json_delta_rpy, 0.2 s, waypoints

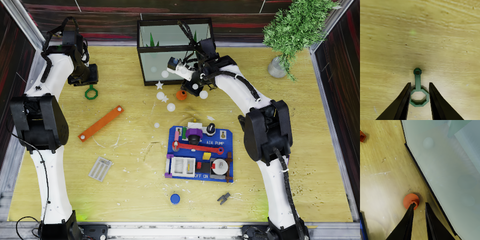R 512 -31 57, 26 48 -84, 92 -39 6, 23. L 542 329 29, 26 1 -97, 12 -99 2, 33. Camera 4 -5 857, 42 -1 -91, 0 -100 1

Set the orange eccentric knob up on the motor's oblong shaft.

{"right": {"position": {"x": -11.4, "y": 0.5, "z": -30.4}, "rotation": {"roll": -1.5, "pitch": 4.2, "yaw": -0.6}, "grip": 0.25}, "left": {"position": {"x": 2.7, "y": 4.9, "z": -16.5}, "rotation": {"roll": 1.0, "pitch": 0.1, "yaw": 1.0}}}
